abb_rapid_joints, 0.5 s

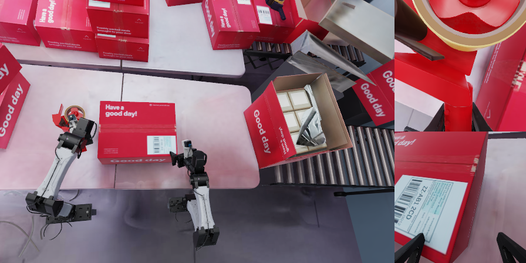R joints 0 49 38 -30 -20 -2, 274 -249 186, 71 36 -61, 29 -93 -21, 95. L joints -21 93 96 -77 -18 -36, 339 238 231, 35 20 -91, 31 -95 -9, 30. Camera -9 -23 1415, 29 -25 -92, -8 -97 24
T_ROB_R: MoveAbsJ [0.5,48.6,38.1,-29.9,-20.2,-1.6], vmax, fine, tool0;
T_ROB_R: g_MoveTo 94.6;
T_ROB_L: MoveAbsJ [-21.0,93.3,95.6,-76.6,-18.0,-35.8], vmax, fine, tool0;
T_ROB_L: g_MoveTo 30.2;

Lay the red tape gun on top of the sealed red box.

T_ROB_R: MoveAbsJ [-18.4,64.0,32.5,-3.6,-49.0,-19.0], vmax, fine, tool0;
T_ROB_R: g_MoveTo 89.6;
T_ROB_L: MoveAbsJ [-30.2,92.6,104.8,-74.3,-16.9,-29.1], vmax, fine, tool0;
T_ROB_L: g_MoveTo 0.0;
